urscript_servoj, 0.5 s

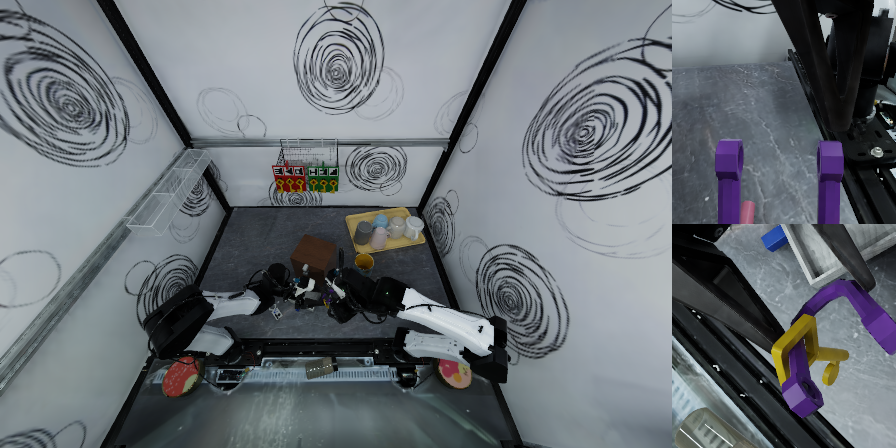R joints 62 60 57 -57 -10 30, 94 -63 197, 8 53 -85, 59 -71 -38, 49. L joints -42 83 23 43 57 14, 148 -18 161, -17 -98 -14, -99 17 0, 40. Camera -121 -57 892, 64 -1 -77, -1 -100 1
servoj([1.0786, 1.0459, 0.9983, -0.9932, -0.1829, 0.5169]) # right
rq_move(122) # right
servoj([-0.7249, 1.4532, 0.4088, 0.7566, 0.9917, 0.2427]) # left
rq_move(148) # left

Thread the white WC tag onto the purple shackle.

servoj([1.0957, 1.0545, 1.0238, -1.0315, -0.1610, 0.5311]) # right
rq_move(120) # right
servoj([-0.4709, 1.2823, 0.2114, 0.6816, 1.1055, 0.2496]) # left
rq_move(179) # left
